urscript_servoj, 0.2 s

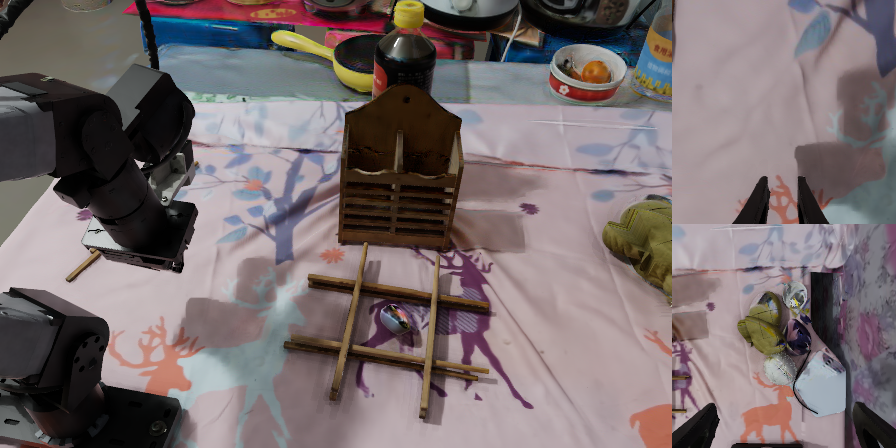R joints -12 78 98 -84 -6 -12, 278 -354 297, 43 0 -90, 1 -100 0, 93. L joints -17 51 31 -54 -4 -15, 166 272 66, 29 -2 -96, -2 -100 1, 22. Camera -238 1 554, 71 14 -69, 19 -98 0
servoj([-0.2173, 1.3671, 1.7036, -1.4675, -0.0961, -0.2067]) # right
rq_move(0) # right
servoj([-0.2916, 0.8818, 0.5377, -0.9451, -0.0687, -0.2616]) # left
rq_move(194) # left

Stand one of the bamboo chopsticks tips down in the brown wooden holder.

servoj([0.3116, 0.8712, 0.5026, -0.8534, 0.1655, 0.4566]) # left
rq_move(191) # left
